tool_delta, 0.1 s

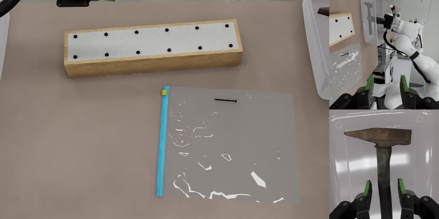R 439 836 609, -1 97 26, 100 2 -2, 45. L -90 567 526, 97 26 0, 26 -97 -3, 45. Camera 854, 0 89 45, 100 0 0

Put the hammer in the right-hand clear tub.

R500500500500500500501 L500500500500500500500
